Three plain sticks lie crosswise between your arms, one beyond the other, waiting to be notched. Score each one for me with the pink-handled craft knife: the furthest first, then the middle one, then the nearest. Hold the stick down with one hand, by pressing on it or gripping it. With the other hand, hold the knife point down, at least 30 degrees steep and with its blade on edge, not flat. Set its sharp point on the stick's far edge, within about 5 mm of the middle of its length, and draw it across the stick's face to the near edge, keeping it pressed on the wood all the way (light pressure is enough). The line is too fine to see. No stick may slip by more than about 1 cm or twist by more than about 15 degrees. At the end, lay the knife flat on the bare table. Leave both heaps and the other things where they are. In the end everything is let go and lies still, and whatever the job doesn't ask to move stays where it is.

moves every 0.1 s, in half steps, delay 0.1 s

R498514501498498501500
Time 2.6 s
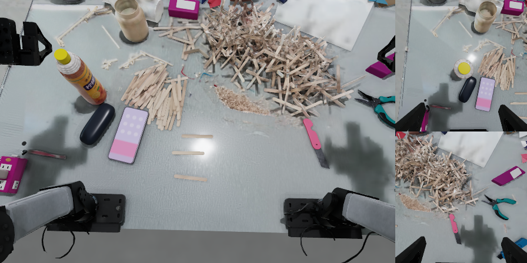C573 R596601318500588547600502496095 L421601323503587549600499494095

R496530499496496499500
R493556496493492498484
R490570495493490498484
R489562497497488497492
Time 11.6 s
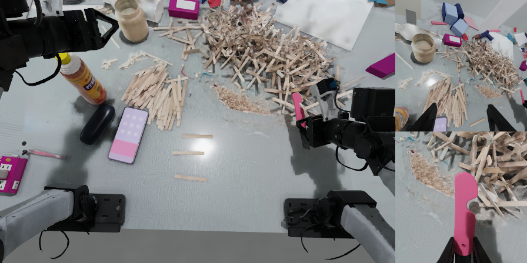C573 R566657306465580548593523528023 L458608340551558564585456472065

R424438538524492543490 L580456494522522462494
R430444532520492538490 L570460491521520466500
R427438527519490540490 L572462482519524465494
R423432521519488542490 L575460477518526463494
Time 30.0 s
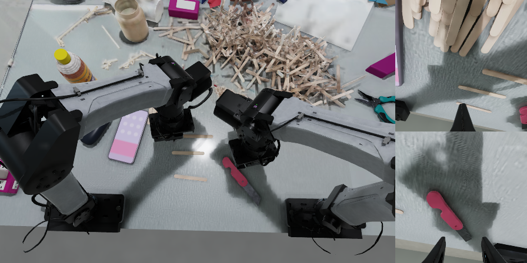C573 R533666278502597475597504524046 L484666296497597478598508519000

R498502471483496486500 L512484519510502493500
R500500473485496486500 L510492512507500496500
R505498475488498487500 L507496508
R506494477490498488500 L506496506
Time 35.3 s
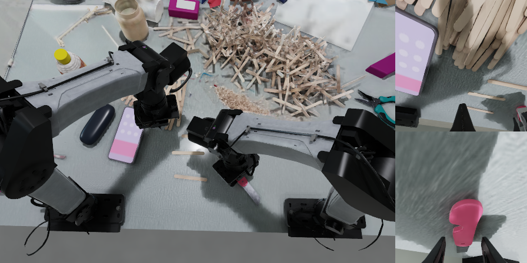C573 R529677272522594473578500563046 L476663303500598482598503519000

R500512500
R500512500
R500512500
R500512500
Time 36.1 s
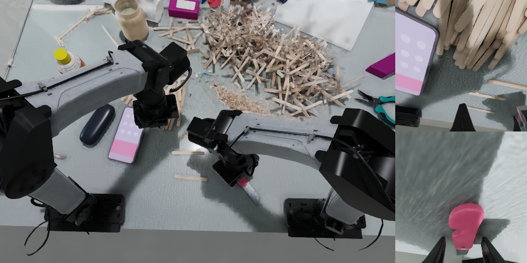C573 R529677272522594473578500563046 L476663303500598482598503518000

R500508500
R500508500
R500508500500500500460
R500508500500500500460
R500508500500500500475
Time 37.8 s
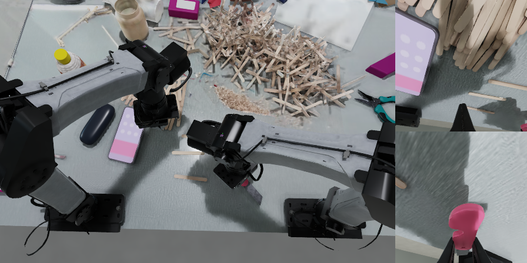C573 R528668271516597484571499570023 L476663303500598482598503518000

R482440510535470525490
R483446512537470526490
R479450513538470528490
R475452514538468530490
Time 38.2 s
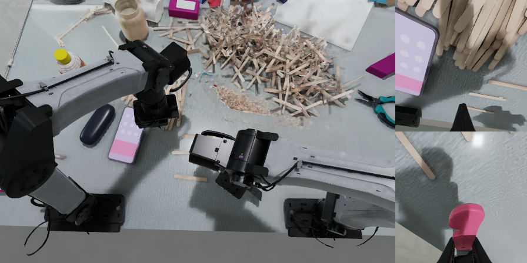C573 R525660270506600502558495581023 L476663303500598482598503518000

R472452517539468532490
R468452518542468533490
R466452519542468533490
R462452520540468536490
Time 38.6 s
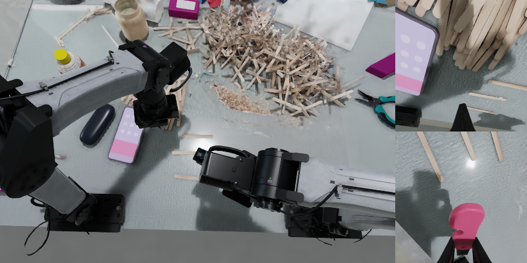C573 R524654270490597521542485590023 L476663303500598482598503518000

R460452520540470536490
R458452521541470538490
R456452520541468540490
R454452520541468540490
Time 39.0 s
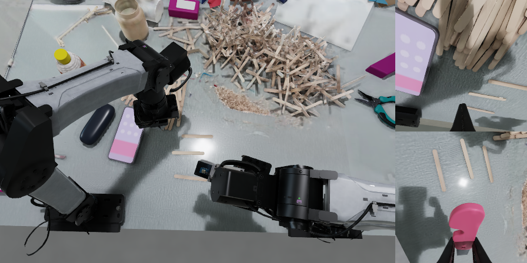C573 R521651270474591533528474592023 L476663303500598482598503518000

R451448519542468542490
R447446518542468542490 L505500496
R447446518541468544490 L511502495
R446444516541468544490 L526504488
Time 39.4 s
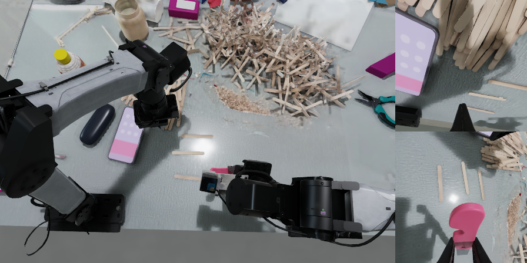C573 R519649272456580541516461591023 L476663303500598482598503518000

R446442514541466546490 L538504482
R443440513542466548490 L550506479
R443438513542466548490 L552506478
R441434514540466550490 L546512486
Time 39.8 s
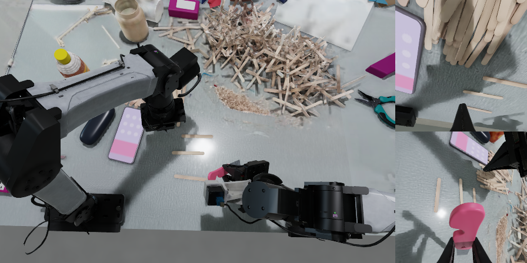C573 R516649272439566544505447585023 L482664301499598482599504517000

R441430512539464551490 L542516493501494498500
R443430513539464553490 L536520502
R442426509540462555490 L531522507
R444424507540460557490 L528520510
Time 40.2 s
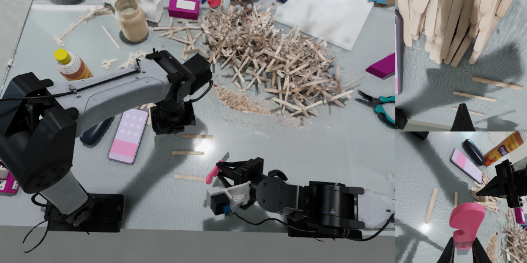C573 R512650274426551543498434576023 L487667301498598483598505518000

R442420503540458557490 L526518509
R444418502541456559490 L522512504
R446414500543456560490 L516506499
R450416501541458559490 L513502496
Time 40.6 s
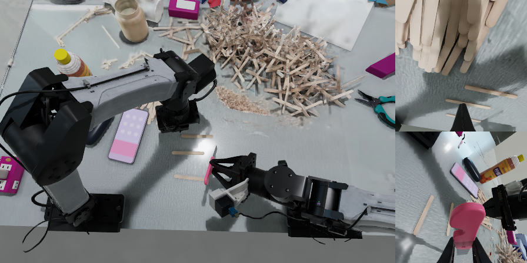C573 R508654277414538534493425566023 L489670303499599483598504519000

R454414501540460557490 L511500495
R463422509531468547490 L511500495
R471434515524474539490 L509500495
R478432509519482534490 L505500496
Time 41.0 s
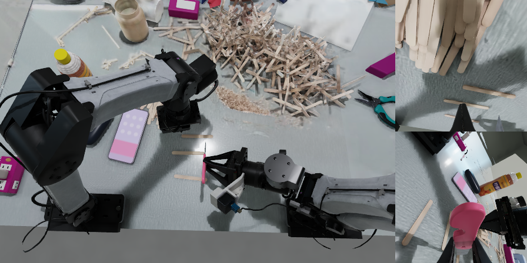C573 R505656279407529525491420559023 L490670302499599483598504519000

R483450512513486523490
R485460513510490518490
R487472521508494512490
R485478519505494511490
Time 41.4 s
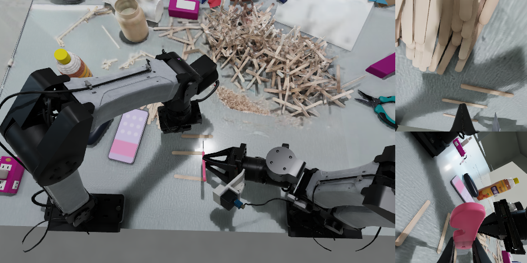C573 R505658280407529521489420558023 L490670302500599483598503519000

R483472520506494513490
R482470518506496513490
R484468517508496512490
R484468517508496512490
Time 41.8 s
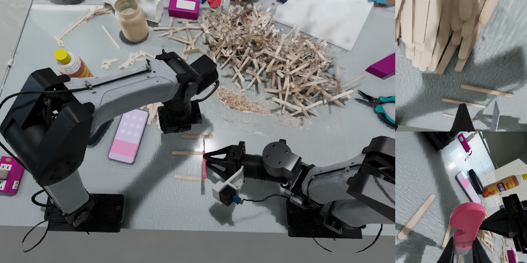C573 R505661281407531520486421559023 L490670302500599483598503519000

R485472519505496511490
R486474517505498511490
R486474515505498511490
R486472510505498511490
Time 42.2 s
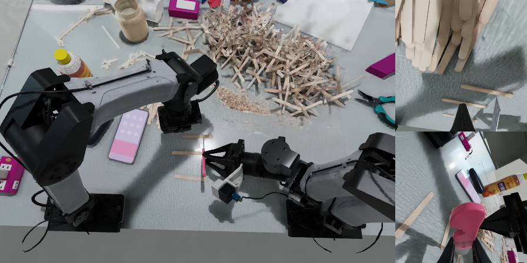C573 R505662283408533520485421559023 L490670302500599483598503519000

R485466513506498513490
R487466512506498513490
R487466512506498513490
R486466510504498513490
R486466510504498513490
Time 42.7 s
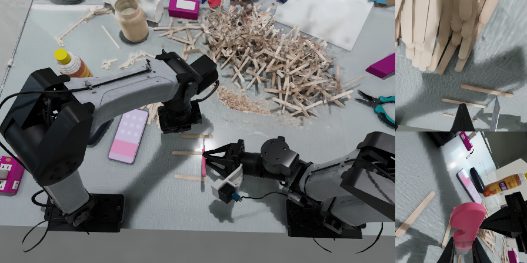C573 R505662283408532520485421559023 L490670302500599483598503519000

R488468510504498513490
R492474507503498511490
R493480504502498508490
R496488501
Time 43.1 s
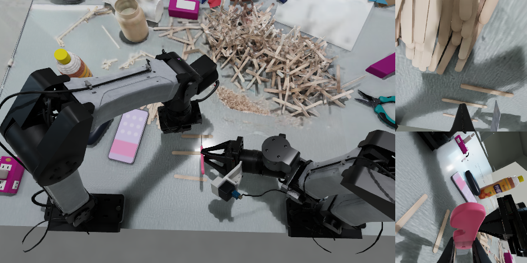C573 R503659284406528519488419557023 L490670302500599483598503519000

R498496501
hold
hold
hold
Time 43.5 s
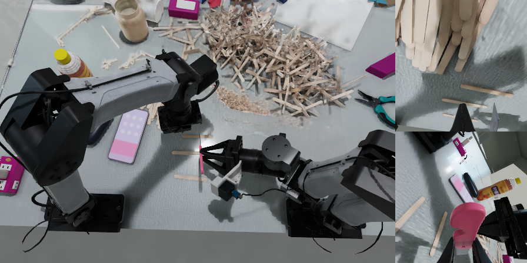C573 R503658284405527519488419557023 L490670302500599483598503519000

hold
R497504503 L501508498
R494506506499502498490 L505516496
R487510512496502495490 L510530497
R480516517496502493490 L514540498
R484522515495502491490 L515538500
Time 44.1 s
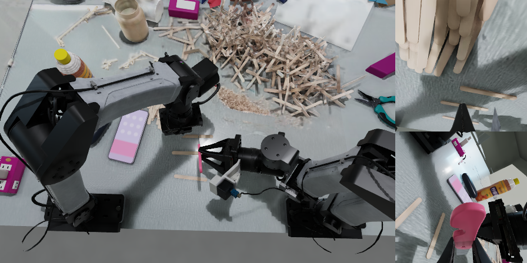C573 R501657286405525519490418557023 L491673301499598482598504518000

R492530509493502490490 L513534502
R501530502493502490490 L509524503
R502524501495502491490 L507522504
R502520501496502493490 L495526497499498502500
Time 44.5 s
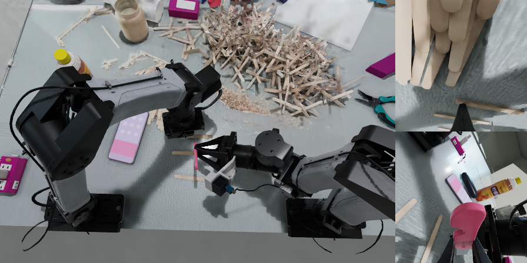C573 R500658287406527519488419558023 L492678301499598482598504518000

R502520501496502493490 L486534494497498509500
R502516501496502493490 L486534494497498509500
R501512502 L478542490495500512500
R501508502 L473548485494500514500
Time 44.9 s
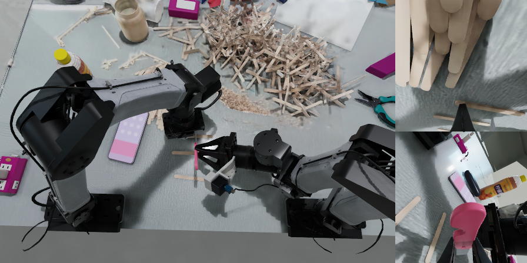C573 R500660287407530519486421559023 L492678301499598482598504518000

L468554483493500517500
L465558481491500519500
L461560481491500519500
R499502498 L458564477490500522500
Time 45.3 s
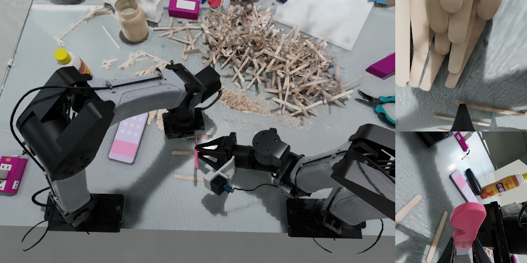C573 R500661287407531519486421560023 L492678301499598482598504518000

R499504498 L455568476489500524500
R499504498499498498490 L453570477489500524500
L453570477491500524500
L453570477491500524500
L453570477491500524500
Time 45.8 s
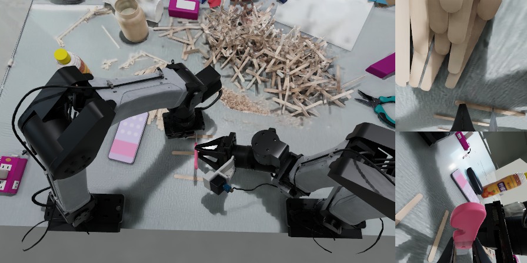C573 R500662287407532519486421560023 L492678301498598482598505518000

L453570477491500524500
L453570477491500524500
L453570477491500524500
L453570477491500524500
L453570477491500524500
L453570477491500524500
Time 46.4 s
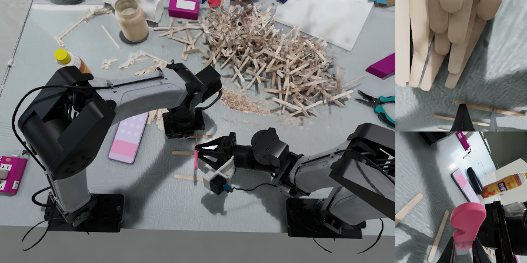C573 R500662287407532519485421560023 L492678301498598482598505518000

L453570477491500524500
L453570477491500524500
R501504498 L453570477491500524500
R503506497498500499490 L453570477491500524500
R505514494494500495490 L453570477491500524500
R508524491491500492490 L453570477491500524500
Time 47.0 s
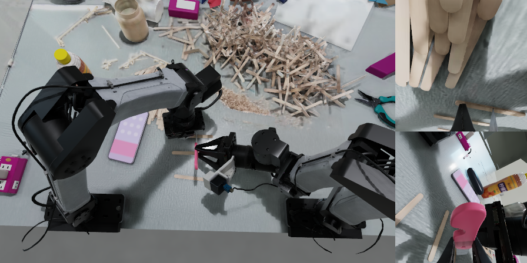C573 R500662287407532519485421560023 L492678301498598482598505518000

R509526489491500492490 L453570477491500524500
R509530487491502490490 L453570477491500524500
R508530485491502490490 L453570477491500524500
R508530485491502490490 L453570477491500524500
R507530483491502490490 L453570477491500524500
R506528479491502490490 L453570477491500524500
R508528477491502490490 L453570477491500524500
R509528474489500491490 L453570477491500524500
R510528472489500491490 L453570477491500524500
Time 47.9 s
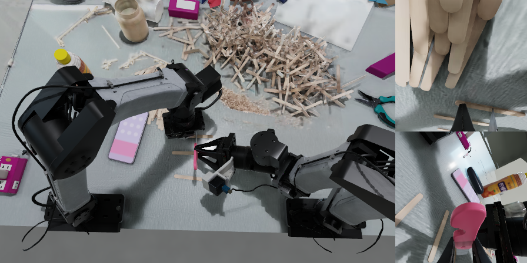C573 R500662287408533520485421559023 L492678301498598482598505518000

R510528470489500491490 L453570477491500524500
R511528467489498493490 L453570477491500524500
R510528472489500493490 L453570477491500524500
R512522478492502494490 L456568478490500522500
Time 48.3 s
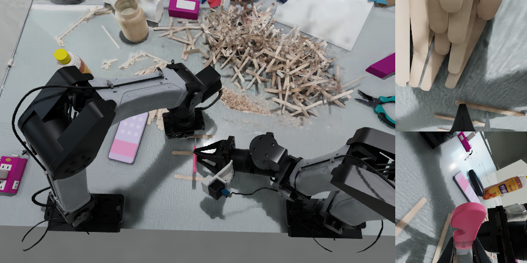C573 R499662284407532519484421559023 L492678301498598482598505518000

R509512481495502497490 L456566478492500521500
R510496484499502502490 L468550485494500514500
R510480484502504508490 L480534489497498509500
R509460483506504513490 L490518495499498502500
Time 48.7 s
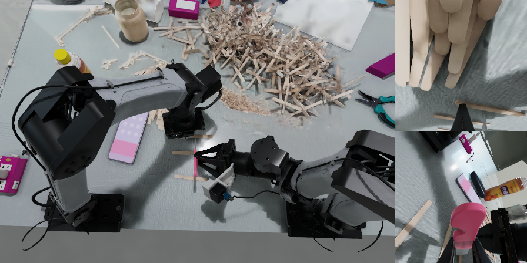C573 R500662281407532517484422560023 L492678301498598482598505518000

R507444483510504518490 L502502501501498496500
R500446479510506518490 L498492501
R496462472507506515490 L498482501
R485482465500506508490 L489460497
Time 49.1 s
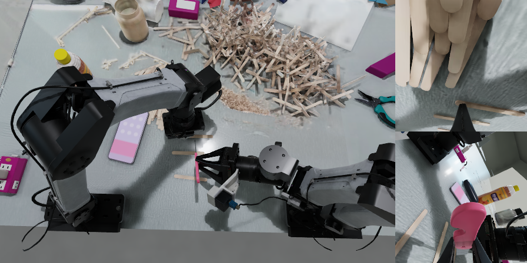C573 R500655277405525517488418556023 L492678301499598482598505518000

R481492466497508505490 L481436493
R483498478497512503490 L470430471
R485502492499514502490 L466434456
R489502505499514502490 L469454459
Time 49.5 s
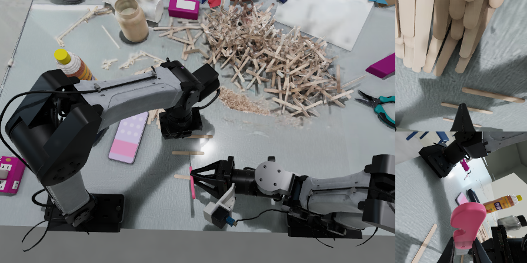C573 R497655269404526514487419557023 L489671298499598483598504518000

R491502513499512502490 L468470457
R491494517499510504490 L476478461
R490494516501508504490 L476478461
R490496516501508504490 L482474468
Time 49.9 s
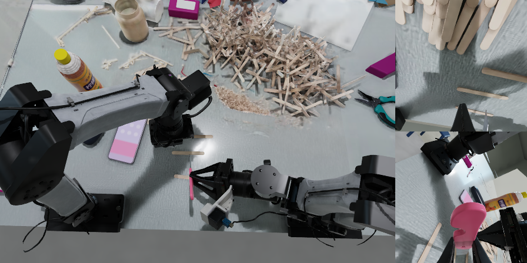C573 R497657269405528515486420558023 L484669292498598481598505517000

R493498512501508504490 L490478480503496495500
R493500512501508502490 L495488485503496497500
R493494512501508504490 L498496488
R494492514502506506490 L505500494
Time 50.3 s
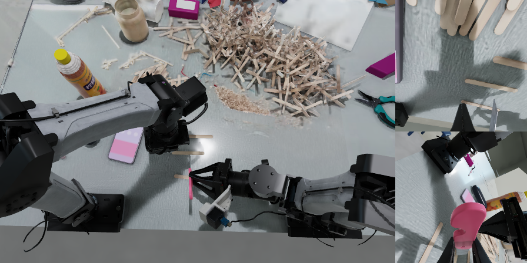C573 R496658269406529516485420559023 L482668288498598481598506518000

R493492512502506506490 L510500505503496495500
R495492512502506506490 L516500510505496494500
R493488512502508506490 L514502510503496495500
R493486512502508506490 L513504509
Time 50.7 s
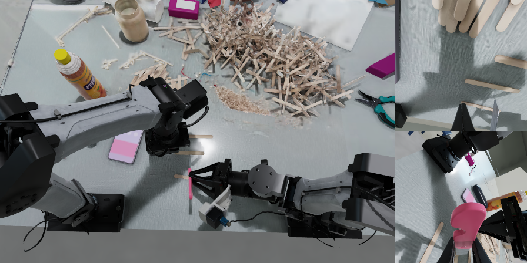C573 R496659270406530516485420559023 L483669288499598482598505518000

R495488510502506506490 L511504507
R496492507501504504490 L509500508
R499496504 L508498506
L508496506
